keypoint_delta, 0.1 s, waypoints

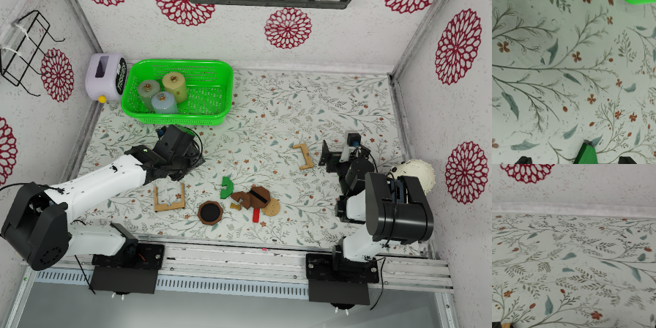R 291 794 503, 0 18 98, 100 -1 0, 93. L -158 805 446, 24 83 50, 80 -46 39, 57. Camera 912, 0 88 48, 100 0 0

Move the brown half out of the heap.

L540499488486527474500511456
